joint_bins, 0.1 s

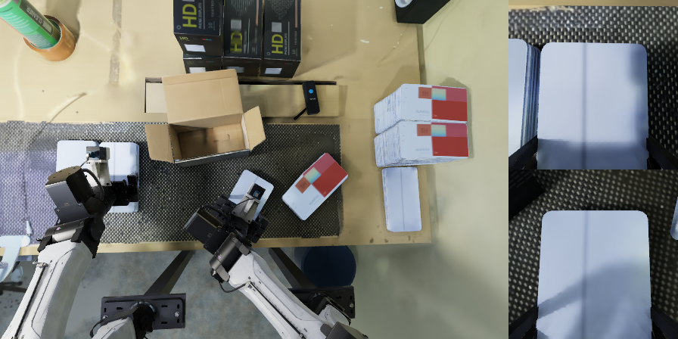R joints 51 105 59 -38 29 80, 268 -28 28, 44 -22 -87, -51 -86 -3, 92. L joints 14 93 42 -10 7 12, 350 299 28, 51 1 -86, 1 -100 0, 90. Camera 302 10 769, 9 -9 -99, -1 -100 9

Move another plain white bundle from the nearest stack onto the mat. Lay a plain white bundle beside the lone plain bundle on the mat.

128 128 128 128 128 127 137 128 128 128 129 128 128 134
